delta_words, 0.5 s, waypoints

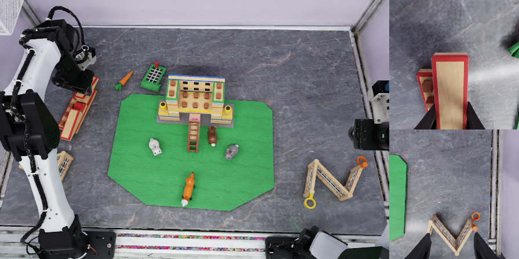R 390 665 258, 1 91 41, 100 0 -2, 52. L -366 814 466, -1 100 -1, 96 0 -29, 31. Camera 863, -2 93 38, 100 2 0

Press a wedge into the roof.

R right 0 tipaway 0 open 1 L left 2 near 2 tipaway 0 close 31
